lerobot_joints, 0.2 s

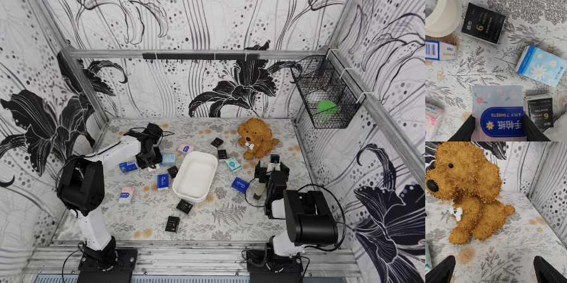R joints -2 87 13 60 6 -3, 361 -335 116, 96 -14 -24, -12 -99 7, 91. L joints -20 108 81 -52 -10 -43, 380 202 91, 25 12 -96, 42 -91 0, 44. Camera -142 -84 888, 63 1 -77, 1 -100 0
{"right_j1.pos": -1.8, "right_j2.pos": 86.9, "right_j3.pos": 12.8, "right_j4.pos": 60.0, "right_j5.pos": 6.4, "right_j6.pos": -2.8, "right_grip.pos": 100, "left_j1.pos": -19.6, "left_j2.pos": 107.7, "left_j3.pos": 81.1, "left_j4.pos": -52.2, "left_j5.pos": -9.8, "left_j6.pos": -43.3, "left_grip.pos": 48}

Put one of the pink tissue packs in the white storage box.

{"right_j1.pos": -1.8, "right_j2.pos": 86.9, "right_j3.pos": 12.8, "right_j4.pos": 60.0, "right_j5.pos": 6.4, "right_j6.pos": -2.8, "right_grip.pos": 100, "left_j1.pos": -19.4, "left_j2.pos": 108.1, "left_j3.pos": 81.6, "left_j4.pos": -52.5, "left_j5.pos": -9.2, "left_j6.pos": -42.9, "left_grip.pos": 34}
